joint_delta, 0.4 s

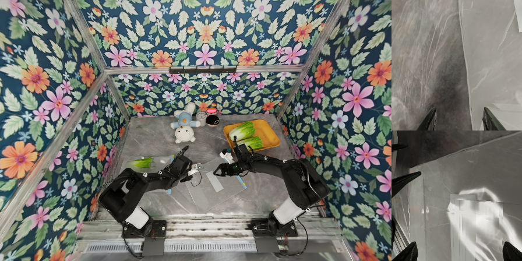R joints 24 95 44 -13 -39 17, 257 -74 54, 4 71 -71, 32 -68 -66, 83. L joints -37 89 32 9 -5 43, 294 102 35, 57 -32 -76, -82 -29 -50, 48. Camera -124 52 890, 64 1 -77, 0 -100 -1

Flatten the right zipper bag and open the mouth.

R565527505560538576501 L605587576489603606501
